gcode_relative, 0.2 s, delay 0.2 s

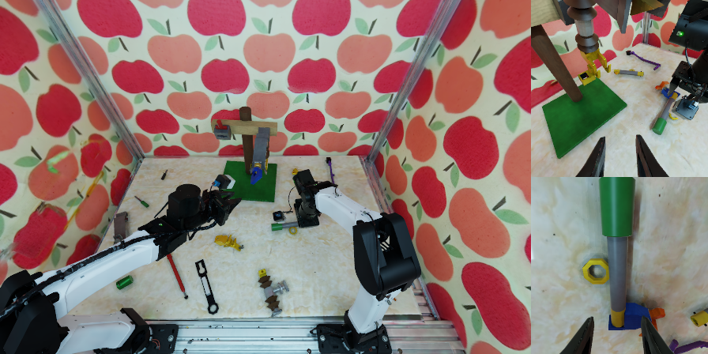R 353 -191 64, 21 4 -98, 97 14 21, 45. L 343 45 221, 69 -62 -37, -70 -71 -10, 29. Camera -59 -56 798, 65 0 -76, 0 -100 0

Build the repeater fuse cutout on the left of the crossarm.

T1 G91 G1 X3.4 Y0.6 Z-13.5 A0.0 B0.2 C-0.1 S46.3
T2 G91 G1 X0.0 Y0.0 Z0.0 A0.0 B0.0 C0.0 S28.5
